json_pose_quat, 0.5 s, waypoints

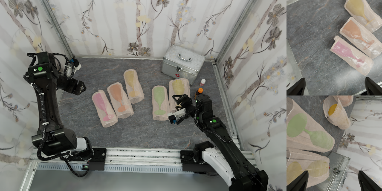R 246 -170 190, 68 55 -49, 34 36 87, 76. L 269 341 290, 44 -21 -87, -41 -91 1, 94. Camera -190 9 951, 53 0 -85, 2 -100 1
{"right": {"position": [0.246, -0.170, 0.190], "rotation": [0.231, 0.347, 0.791, 0.447], "gripper": 0.076}, "left": {"position": [0.269, 0.341, 0.290], "rotation": [0.059, 0.947, -0.201, 0.245], "gripper": 0.094}}

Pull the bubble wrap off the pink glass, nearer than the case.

{"right": {"position": [0.194, 0.019, 0.143], "rotation": [0.208, 0.311, 0.797, 0.474], "gripper": 0.077}, "left": {"rotation": [0.059, 0.947, -0.200, 0.245]}}
